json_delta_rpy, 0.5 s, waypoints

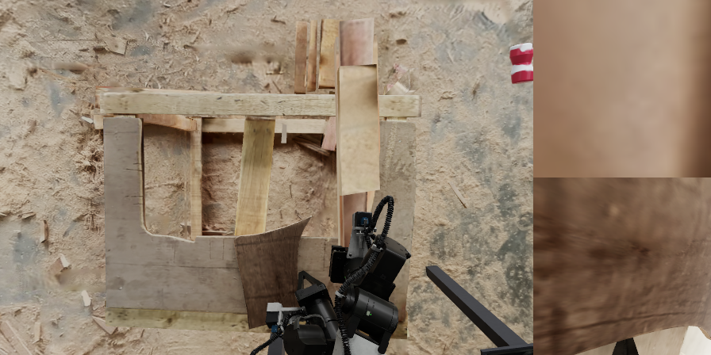R 299 182 749, 55 25 -80, 81 10 58, 0. L 356 66 800, 15 -3 -99, -24 -97 0, 57. Camera 597 145 1645, -6 9 -99, -17 -98 -8

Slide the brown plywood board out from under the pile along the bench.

{"right": {"position": {"x": -6.6, "y": 5.5, "z": -2.4}, "rotation": {"roll": 0.9, "pitch": 2.6, "yaw": 0.9}}, "left": {"position": {"x": 0.0, "y": -0.2, "z": -0.1}, "grip": 0.16}}
